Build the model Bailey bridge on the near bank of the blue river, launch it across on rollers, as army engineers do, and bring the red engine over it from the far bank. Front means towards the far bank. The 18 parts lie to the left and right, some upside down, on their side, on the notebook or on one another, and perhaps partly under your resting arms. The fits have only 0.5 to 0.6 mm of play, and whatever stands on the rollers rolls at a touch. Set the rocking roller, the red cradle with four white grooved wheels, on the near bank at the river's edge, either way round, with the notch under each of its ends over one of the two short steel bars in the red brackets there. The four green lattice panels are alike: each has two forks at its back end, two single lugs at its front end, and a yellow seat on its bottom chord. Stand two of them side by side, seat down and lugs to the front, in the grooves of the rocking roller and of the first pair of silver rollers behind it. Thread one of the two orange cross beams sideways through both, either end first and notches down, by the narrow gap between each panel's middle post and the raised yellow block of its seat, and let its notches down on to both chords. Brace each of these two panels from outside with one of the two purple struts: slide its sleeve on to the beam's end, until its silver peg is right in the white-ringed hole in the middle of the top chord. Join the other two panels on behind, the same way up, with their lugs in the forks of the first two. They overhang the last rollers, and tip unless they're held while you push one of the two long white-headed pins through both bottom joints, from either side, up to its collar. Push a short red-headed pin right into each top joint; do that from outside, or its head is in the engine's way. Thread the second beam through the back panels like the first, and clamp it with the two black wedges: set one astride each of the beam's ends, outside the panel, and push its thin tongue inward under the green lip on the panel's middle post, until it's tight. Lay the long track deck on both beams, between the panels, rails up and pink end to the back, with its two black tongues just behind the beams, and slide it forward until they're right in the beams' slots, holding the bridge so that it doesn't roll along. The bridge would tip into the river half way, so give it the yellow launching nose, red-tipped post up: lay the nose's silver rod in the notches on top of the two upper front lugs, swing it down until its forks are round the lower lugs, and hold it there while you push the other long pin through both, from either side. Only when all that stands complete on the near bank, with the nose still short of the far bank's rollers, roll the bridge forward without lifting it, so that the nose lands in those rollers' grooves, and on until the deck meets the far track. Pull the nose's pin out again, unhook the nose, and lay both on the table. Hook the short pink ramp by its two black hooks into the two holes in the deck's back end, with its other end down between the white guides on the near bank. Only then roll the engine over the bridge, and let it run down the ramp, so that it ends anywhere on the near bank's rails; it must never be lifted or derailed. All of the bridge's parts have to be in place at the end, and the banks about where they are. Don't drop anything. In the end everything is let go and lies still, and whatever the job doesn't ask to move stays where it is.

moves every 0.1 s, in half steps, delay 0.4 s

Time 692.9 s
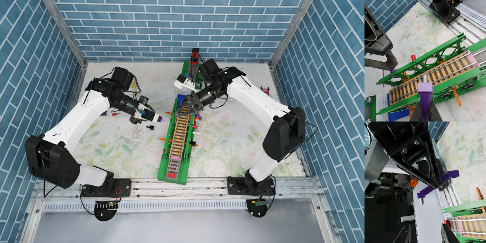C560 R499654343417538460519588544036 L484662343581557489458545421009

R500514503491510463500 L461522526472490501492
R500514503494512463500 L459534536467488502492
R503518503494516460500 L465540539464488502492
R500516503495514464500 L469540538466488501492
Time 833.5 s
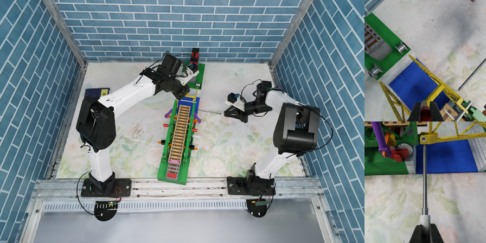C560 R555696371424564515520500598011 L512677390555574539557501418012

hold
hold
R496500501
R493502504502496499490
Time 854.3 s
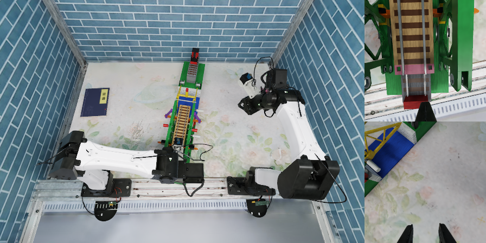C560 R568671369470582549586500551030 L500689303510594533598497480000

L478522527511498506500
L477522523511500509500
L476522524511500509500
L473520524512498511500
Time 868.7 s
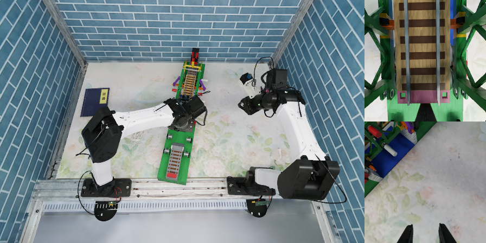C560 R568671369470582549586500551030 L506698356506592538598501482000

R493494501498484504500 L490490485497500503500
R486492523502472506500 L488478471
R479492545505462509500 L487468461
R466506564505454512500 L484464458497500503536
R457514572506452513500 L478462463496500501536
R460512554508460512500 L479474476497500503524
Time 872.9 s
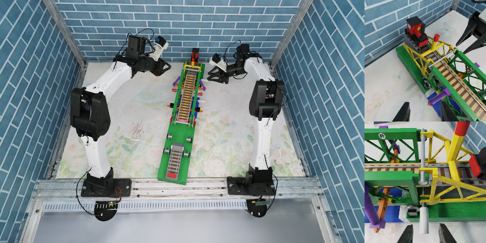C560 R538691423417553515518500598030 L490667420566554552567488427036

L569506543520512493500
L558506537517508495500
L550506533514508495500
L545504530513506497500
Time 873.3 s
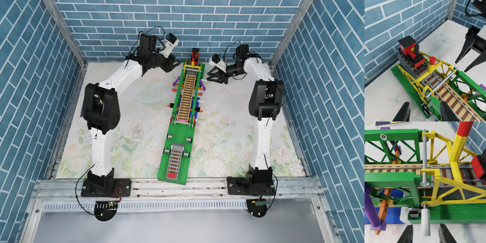C560 R538690423416552515517500598030 L502668427571547552562493422036

L539506524512506495500
L534510521510506496500
L533512519509506498500
L531512521509506498500
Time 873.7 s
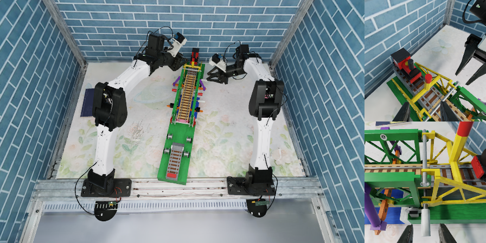C560 R538690423416552515517500598030 L509668431573544553560497420036

L529512518507506496500
L526514514507506496500
L527514513507508496500
L523512514507506496500
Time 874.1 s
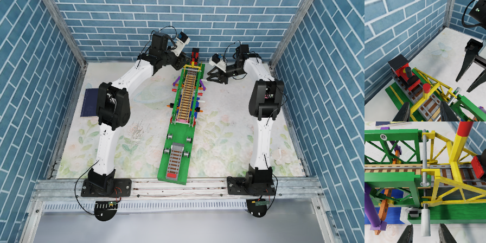C560 R538690423416552515517500598030 L513668433573542554560499420036

L520510514507506496500
L519508513507506496500
L516510512507506496500
L516508512506506498500
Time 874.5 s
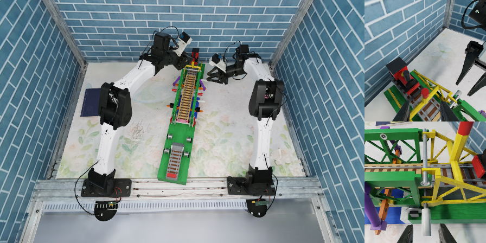C560 R538691423416552515517501598030 L515668433573542554559500419036

L516510512506506498500
L515512508503506497500
L510508502503506497500
L509498498
L506492498
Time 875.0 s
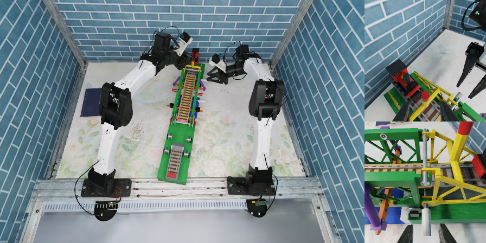C560 R538691423416552514517501598030 L515668434574541554559501419036

L503494497
hold
hold
hold
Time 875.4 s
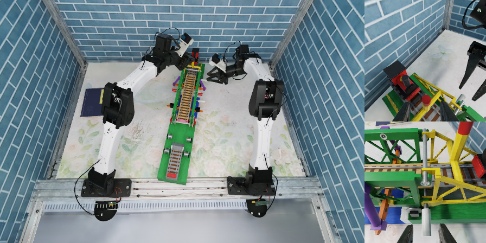C560 R538691423416552514517501598030 L517670435575540553558501418036

hold
R495510504502500499500
R490518506503498497500
R491522508
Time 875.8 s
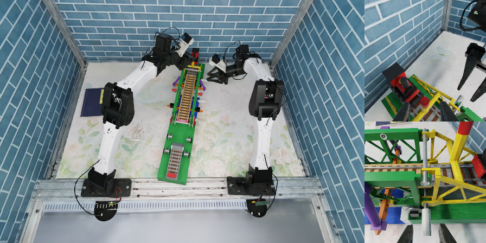C560 R538691423416552514518501598030 L517670435576539553557501418036

R488526508
R485532508
R484536506
R486536505
R488538505
R489540502496500498500
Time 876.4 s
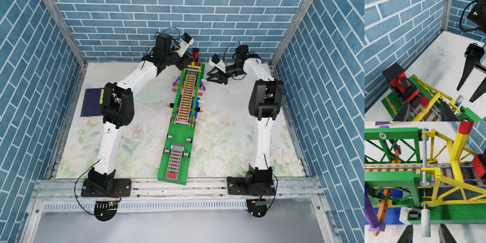C560 R537691423416552515517500598030 L517670435576539553557501418036

R490536504
R493530504
R493528504
R494528502
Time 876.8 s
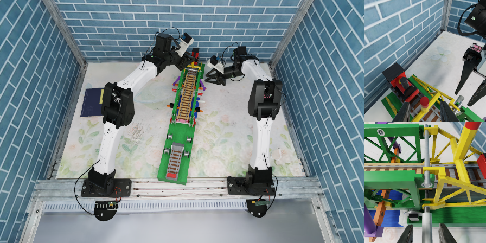C560 R536694423416552514517500599030 L517670435576539553557501418036

R494528502
R494530502
R494528502
R497526500
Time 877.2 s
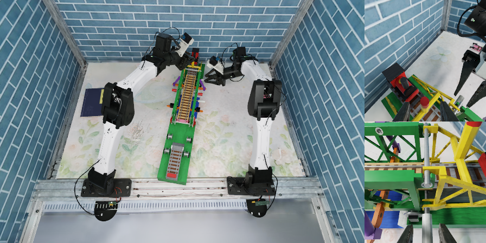C560 R535694423416552515517500599030 L517670435576539553557501418036

R500514500
hold
R501496502
R501496502
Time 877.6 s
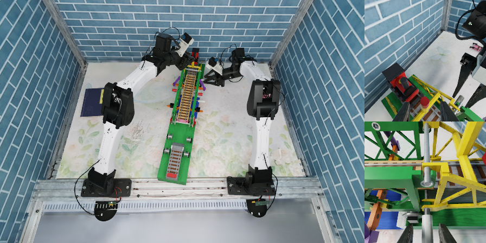C560 R534697423416552514517501599030 L517670435576539553557501418036

R501496502
R501496502
R501496502
R501496502
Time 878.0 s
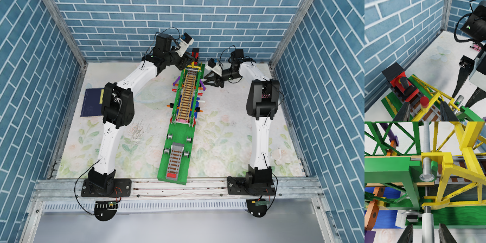C560 R534698423416553513517502599030 L517670435576539553557501418036

R501496502
R501496502
R501496502
R501496502502500499469
R501496502502500499469
R501496502503500500488
R500496503503498500489
R500496500501498502489
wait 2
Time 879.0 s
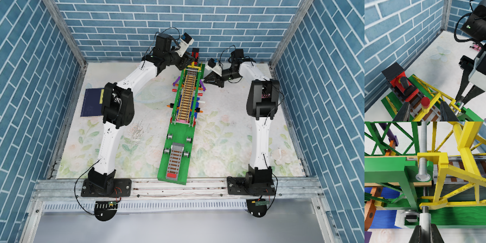C560 R534698423416553514517501599012 L517670435576539553557501418036

hold
hold
hold
hold
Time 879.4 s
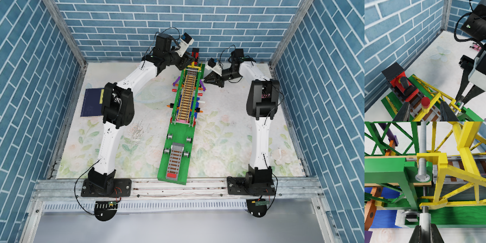C560 R534698423417553513517502599012 L517670435576539553557501418036

hold
hold
hold
hold
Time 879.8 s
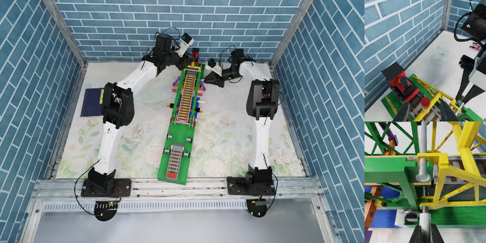C560 R534698423417553513516501599012 L517670435576539552557501418036

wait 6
R503498500
R507498499
R509496498
R510496496
R514496495
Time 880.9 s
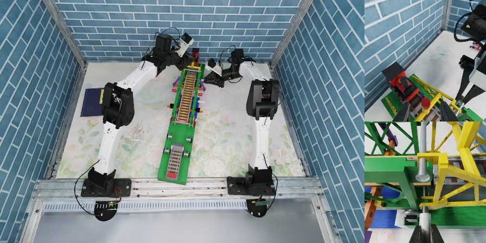C560 R534698423416553513516501599012 L517670435575539553557501418036

R520496496
R523496496
R526496496
R529496493500502500490
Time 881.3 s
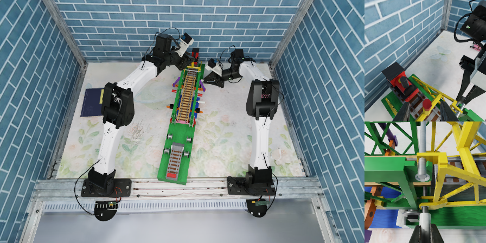C560 R534698423416553512515501599012 L517670435575539553557501418036

R532496494
R535496491
R539496490
R543496489
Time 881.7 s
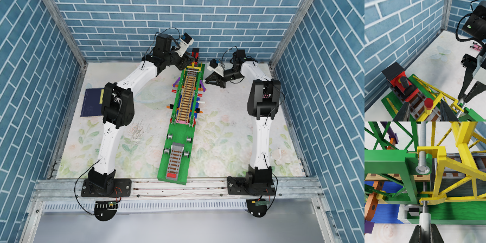C560 R537698422416552512515501599012 L517670435575539553557501418036

R546496486
R548496485
R548496485
R546494486
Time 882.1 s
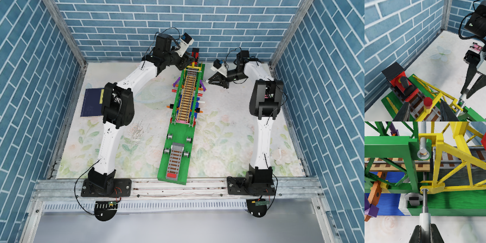C560 R541698422416552513516501599012 L517670435575539553557501418036

R546494486
R545496487
R546498486
R545498485
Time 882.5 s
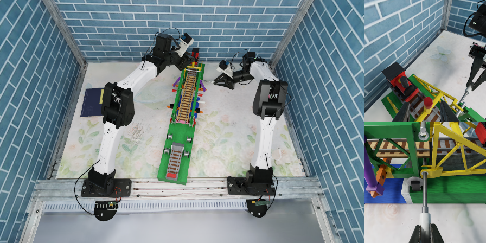C560 R548698421416552513516501599012 L517670435575539553557501418036

R543498486
R533496487
R529498488
R524498487
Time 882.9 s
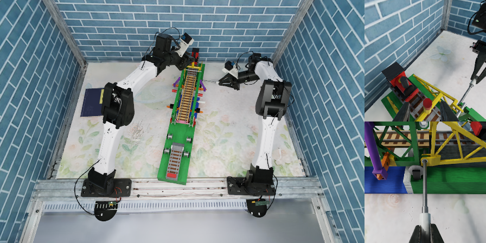C560 R554698420416552513516500599012 L517670435575539553557501418036

R524498487496500498490
R525498489
R518502490493502498490
R518508490493502498490
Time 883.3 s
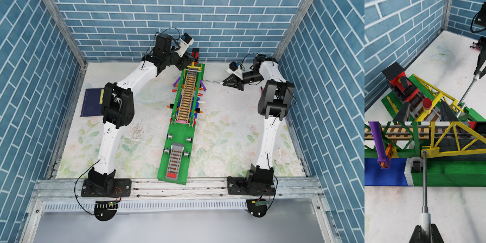C560 R559698419416552514516499599012 L517670435575539553557501418036

R518514487492502497490
R516514488492500497490
R514514488492500497490
R511514488492500497490
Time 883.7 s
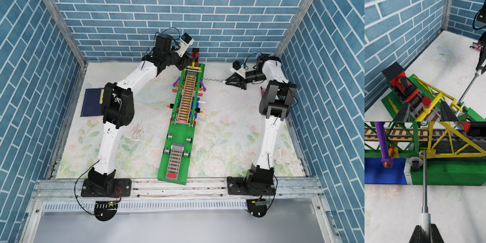C560 R562696419415551515516498599012 L517670435575539553557501418036

R507516486490500495490
R507514486490500495490
R508514488490502495490
R506514489492502497490
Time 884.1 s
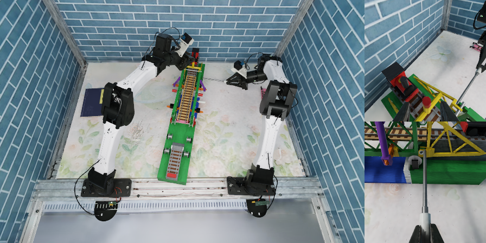C560 R563695419415551515516497599012 L517670435575539553557501418036

R508514491493502495490
R506514492493500495490
R503510495496500495490
R503506497
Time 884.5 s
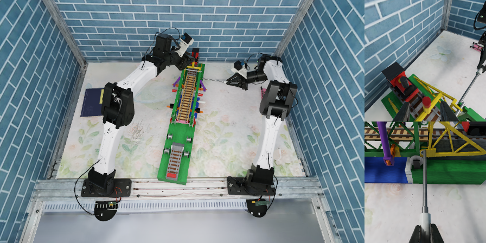C560 R563695419415551515516498599012 L517670435575539553557501418036

hold
hold
hold
hold
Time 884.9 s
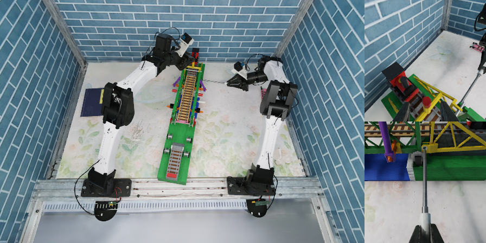C560 R564697418416552514516501599012 L517670435575539553557501418036

hold
L504512502496498501500
L508522503
L512530505493498501500
L512530505493500501500
L512532511493500501500
L513538515
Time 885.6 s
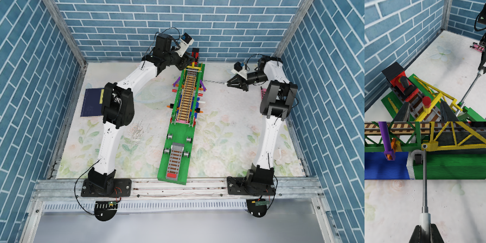C560 R564697418416553513516501599012 L517670435575540553557501418036

L514546517496498501500
L513554512493498501500
L513556512493500501500
L512556514494500502500
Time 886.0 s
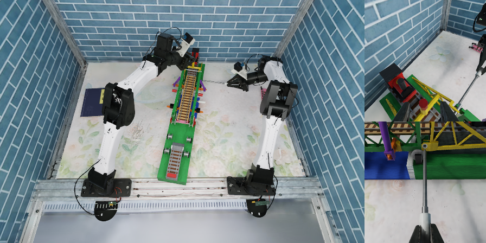C560 R564697418416553513516501599012 L518669434575539553557501418036

L510554515
L509546513
L508536512
L508530512
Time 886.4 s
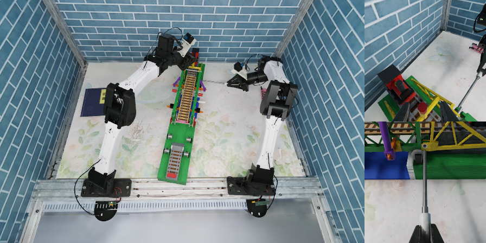C560 R564697418416553513516501599012 L520670435575540552557501418036

L508530512
L508530512
L506528510
L504520507
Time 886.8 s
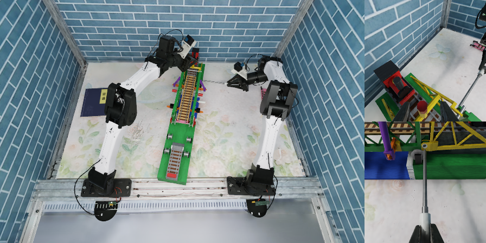C560 R564697418416553514516501599012 L520673435575541552557500418036

L503506503
L501492502
L500490500
L500492500
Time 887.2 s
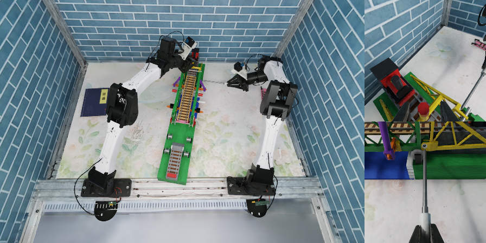C560 R564697418416553514516501599012 L521677436575542551557499418036

L500494500
L499494498
L499496498
hold
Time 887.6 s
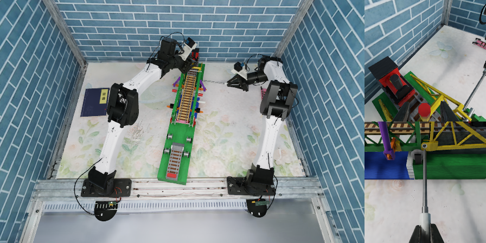C560 R564697418416553514516501599012 L521678437575542552557500418036

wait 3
L499498498499500498464
L499498498499500498464
L499498498500500500485
L499498498500500500489
L499498498500500500489
L499498498500500500489
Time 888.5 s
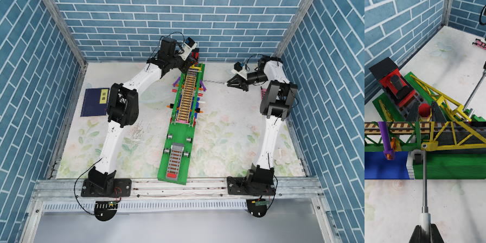C560 R564697418416553514516501599012 L521677437575542552557499418014

hold
hold
hold
hold
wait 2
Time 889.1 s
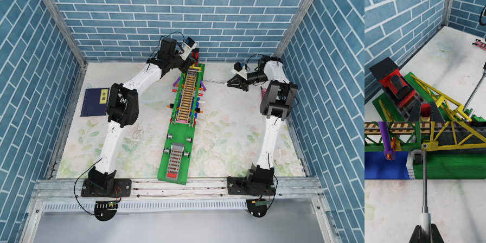C560 R564697418416553514516501599012 L521677437575541552557499418012

hold
L497498497497500503490
L497492497
L497486497
L500478500500500500490
L501470504504500499490
L502460506510500496490
